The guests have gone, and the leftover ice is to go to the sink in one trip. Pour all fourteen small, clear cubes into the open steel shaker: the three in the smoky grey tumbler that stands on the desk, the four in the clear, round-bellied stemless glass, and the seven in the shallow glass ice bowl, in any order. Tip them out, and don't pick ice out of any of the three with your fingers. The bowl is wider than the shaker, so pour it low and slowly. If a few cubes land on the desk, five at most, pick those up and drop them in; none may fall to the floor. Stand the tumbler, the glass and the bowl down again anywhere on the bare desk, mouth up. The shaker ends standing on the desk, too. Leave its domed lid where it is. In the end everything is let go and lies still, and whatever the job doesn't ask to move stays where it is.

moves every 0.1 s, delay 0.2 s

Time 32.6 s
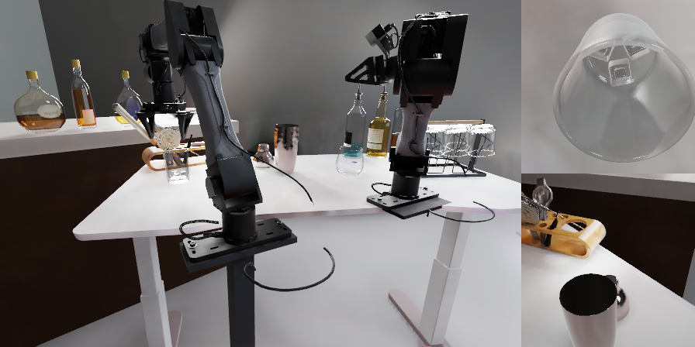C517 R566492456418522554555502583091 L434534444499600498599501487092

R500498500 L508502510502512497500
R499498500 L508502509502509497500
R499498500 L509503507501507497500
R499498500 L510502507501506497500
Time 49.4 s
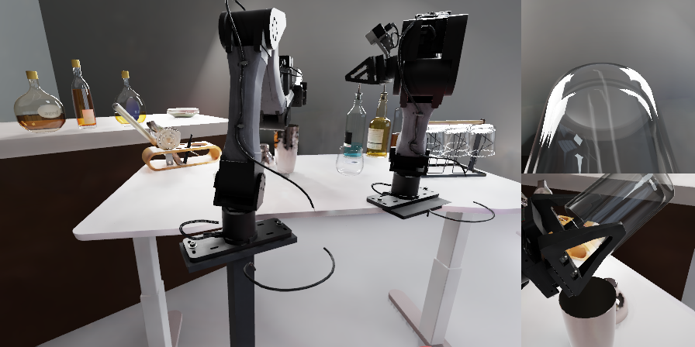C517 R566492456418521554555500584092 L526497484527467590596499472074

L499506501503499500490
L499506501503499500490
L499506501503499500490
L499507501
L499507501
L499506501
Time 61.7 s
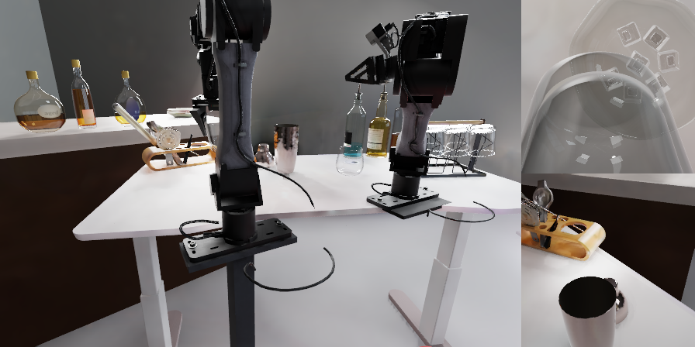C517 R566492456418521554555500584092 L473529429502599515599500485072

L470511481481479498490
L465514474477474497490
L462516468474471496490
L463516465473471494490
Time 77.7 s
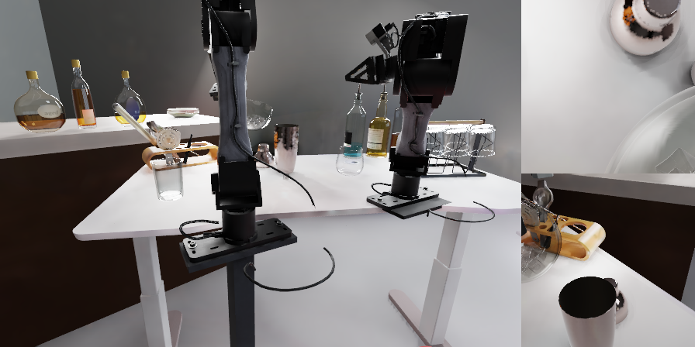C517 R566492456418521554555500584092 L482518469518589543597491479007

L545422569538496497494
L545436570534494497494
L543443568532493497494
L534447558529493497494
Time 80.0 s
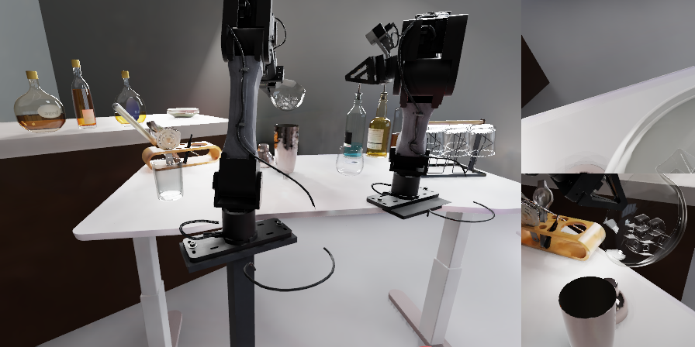C517 R566492456418521554555500584092 L510505499516570570598496481007

L500461511515499498494
L500462511514499498494
L500462511514499498494
L500462511515499498494
L500463511514499498494
L500464511514499498494
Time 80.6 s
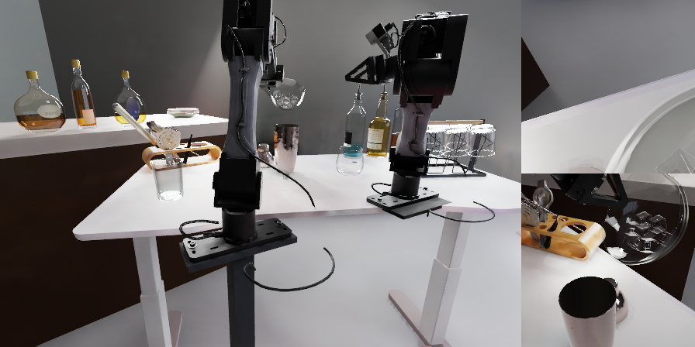C517 R566492456418521554555500584092 L510504500516569571598496481007

L500464511514499498494
L500464510514499498494
L500464510514499498494
L500465509515499499494
L500466507515499500494
L500462506521499500494
L500459504525499500494
L499451500531499499494
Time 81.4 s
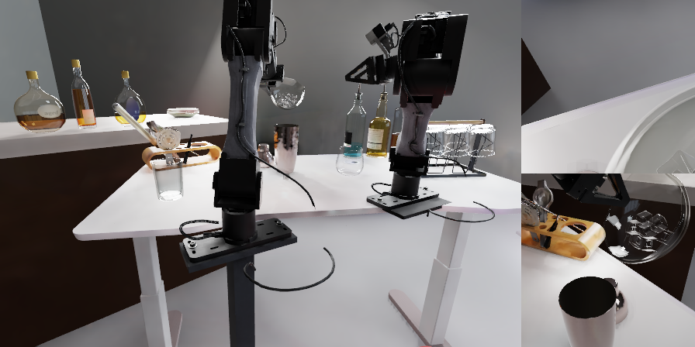C517 R566492456418521554555500584092 L511505500516568571598497482007

L498439500537500498494
L497433498541500498494
L497433497542500498494
L498436496541499499494
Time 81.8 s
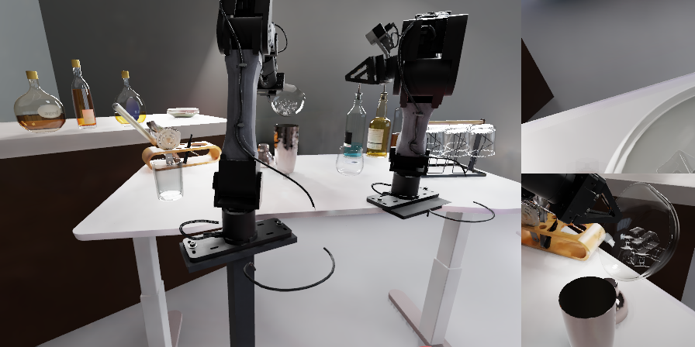C517 R566492456418521554555500584092 L510509497515562577598498482007

L498439495539499499494
L498441496536499499494
L497441496534499499494
L497440496533499499494
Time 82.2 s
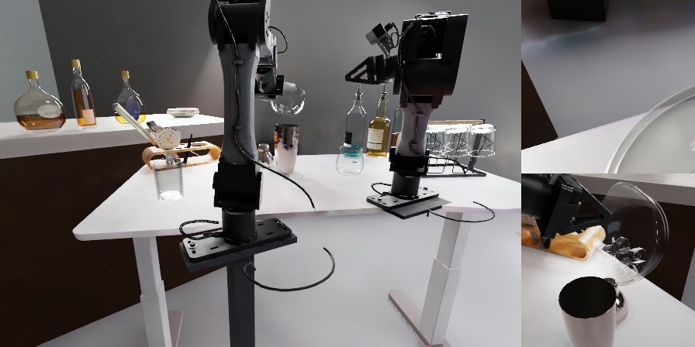C517 R566492456418521554555500584092 L510509493516547587598501482007

L497441495532499500494
L498441494531499500494
L497441494531499500494
L497442494529498499494
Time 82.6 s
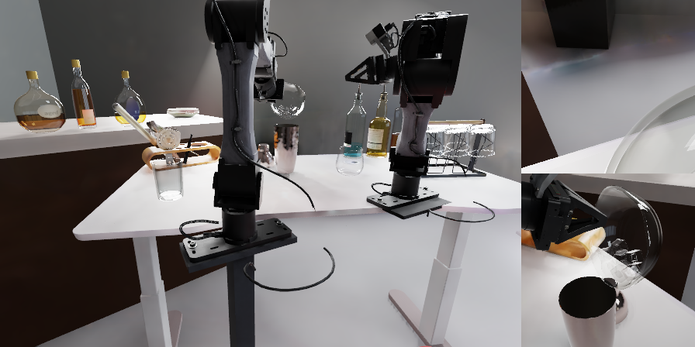C517 R566492456418521554555500584092 L510509491516536592598503482007

L496442494528498499494
L496443493527498499494
L496443492526498499494
L496444492526498499494
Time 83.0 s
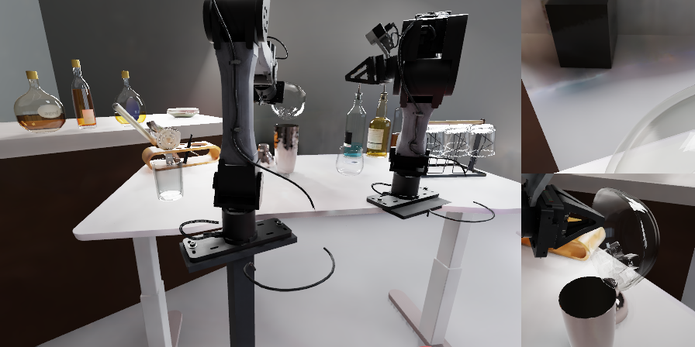C517 R566492456418521554555500584092 L510509490516529594598504482007

L496444492526498499494
L496444492526498499494
L496444491525498499494
L496443490525498499494
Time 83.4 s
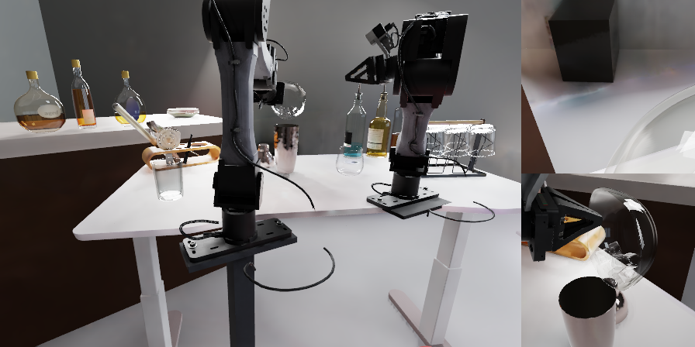C517 R566492456418521554555500584092 L510508489516523596598505482007

L496443489526498499494
L496444489526498499494
L495445489526498499494
L495446489525498499494
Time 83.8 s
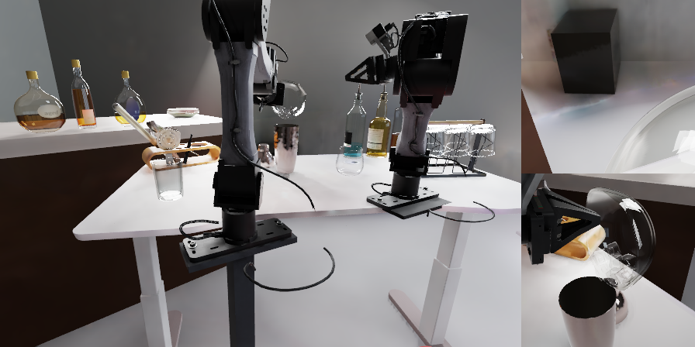C517 R566492456418521554555500584092 L510507489516518597598506483007

L495446488525498499494
L495448488525497499494
L495449488525497499494
L495451488524497499494
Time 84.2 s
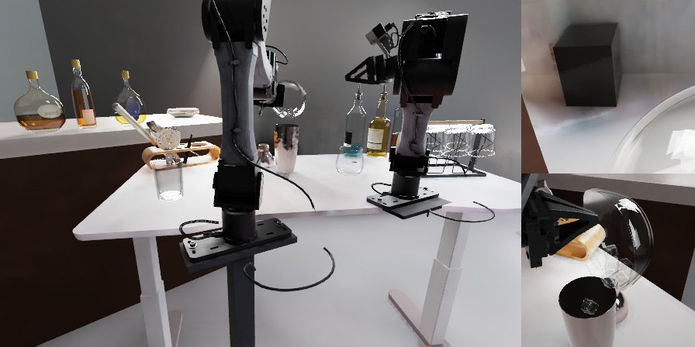C517 R566492456418521554555500584092 L510507488516512598598507483007

L495453489523498499494
L494457490522497499494
L494461490522497499494
L494463490521497499494
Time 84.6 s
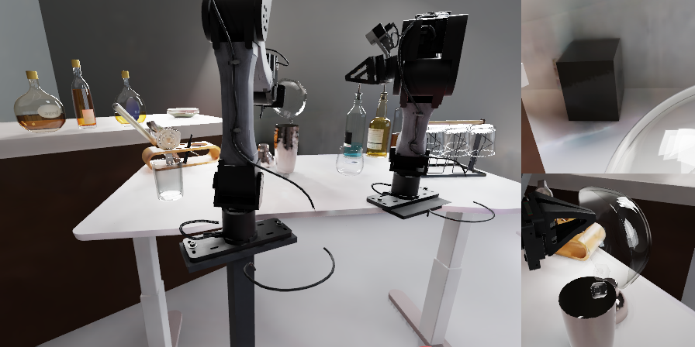C517 R566492456418521554555500584092 L510506487516505599598508483007

L495466490520497499494
L495467490520497500494
L495469490520497500494
L495471490519497500494
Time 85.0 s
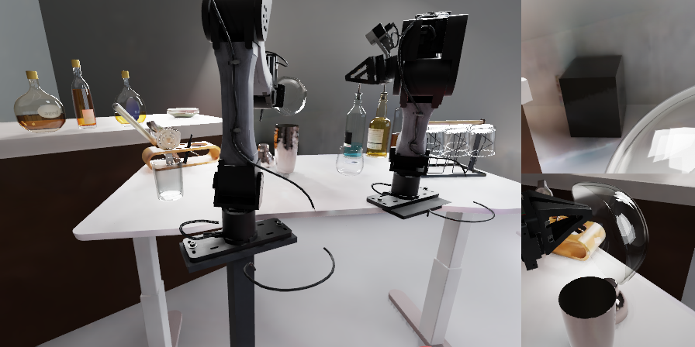C517 R566492456418521554555500584092 L510504485516498599598509484007

L495473490518497499494
L494472489519497499494
L494471488519497499494
L494470487521497499494
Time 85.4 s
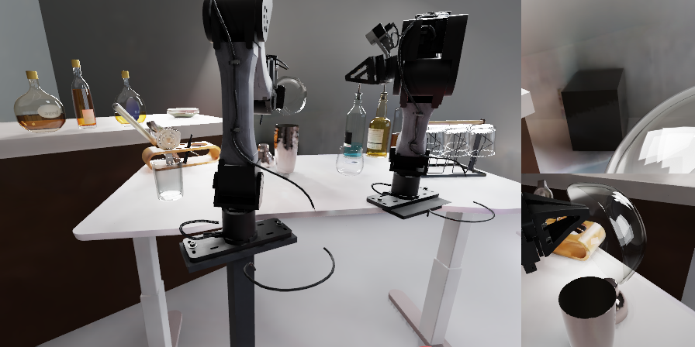C517 R566492456418521554555500584092 L510503485516493598598510485007

L494469486521497499494
L494469485523497499494
L494468483523497499494
L494470483522497499494
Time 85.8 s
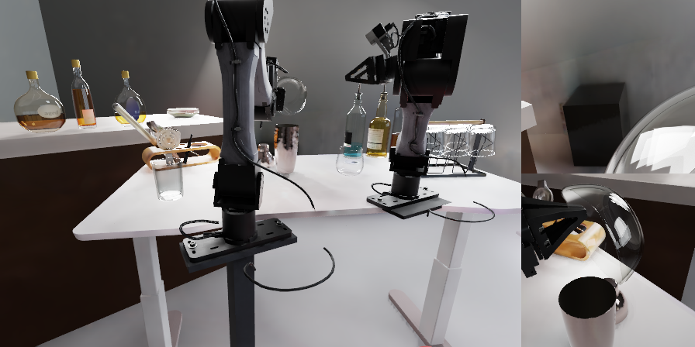C517 R566492456418521554555500584092 L510503484516486598598510485007

L494471483520496499494
L494473485517496499494
L494477487515496500494
L493478489513497500494
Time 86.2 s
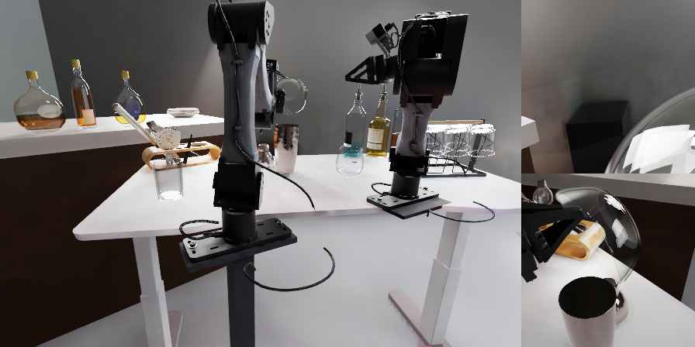C517 R566492456418521554555500584092 L510503482516478596598511486007

L493479490512497500494
L493479490511497499494
L493479489511497499494
L493479489511497499494
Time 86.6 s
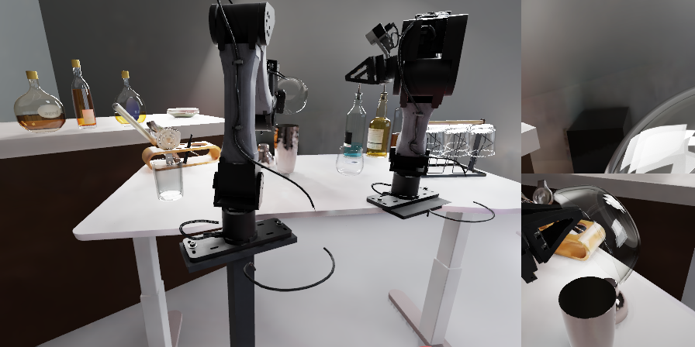C517 R566492456418521554555500584092 L510502482516476596598512486007

L493479489511497499494
L493479490511497499494
L493479490511497499494
L493479491511497499494
L493479491510497499494
L494481491510497500494
L494481492509497500494
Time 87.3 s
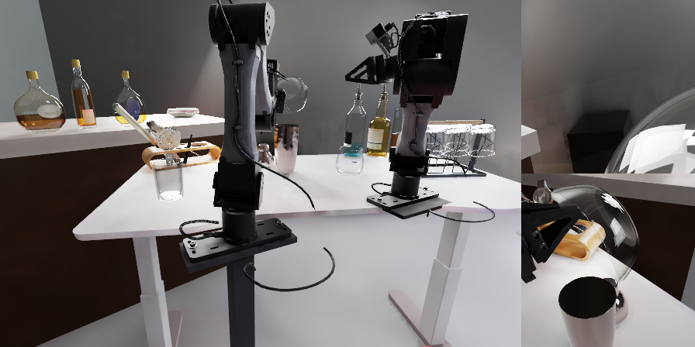C517 R566492456418521554555500584092 L510502481516475595598512486007

L494481492509497499494
L494481492509497499494
L493481492509497499494
L493481492509497499494
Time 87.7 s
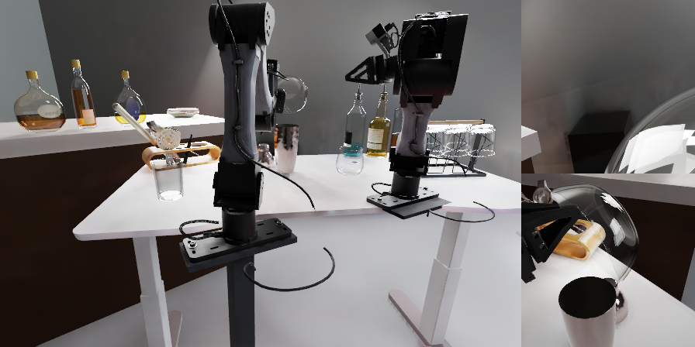C517 R566492456418521554555500584092 L510502481516474595598512487007

L494481492509497499494
L494481492509497499494
L493481492509497499494
L494481492509497499494
L494481492509497499494
L494481492509497499494
L494481492509497499494
L494481492509497499494
L495482492509498499494
L496483493508498499494
L497486495506499499494
L498489496505499500494
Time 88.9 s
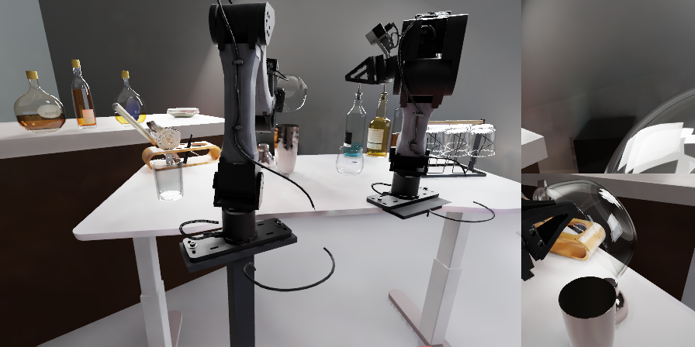C517 R566492456418521554555500584092 L509500481514471595599512489007

L499491496504500500494
L499491497504500500494
L499492497504500500494
L499492497503500500494
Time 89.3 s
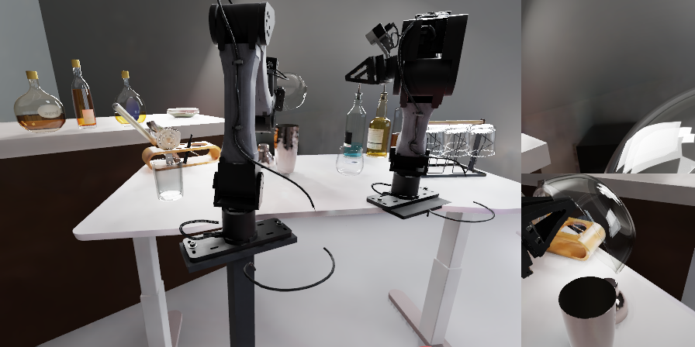C517 R566492456418521554555500584092 L509499480513470594599513490007

L499492497503500500494
L499493497
L499493497
L500490500500500501494
L502487502498501502494
L501482506491501501494
L500473510485502499494
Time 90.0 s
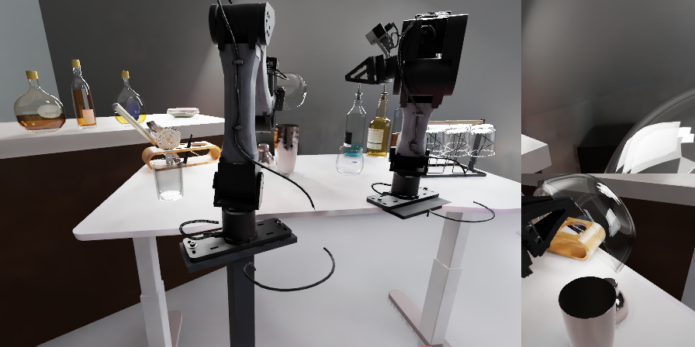C517 R566492456418521554555500584092 L509499480513470594599513490007

L494466511477503498494
L489469509470504497494
L476489501460504497494
L469512492453505497494
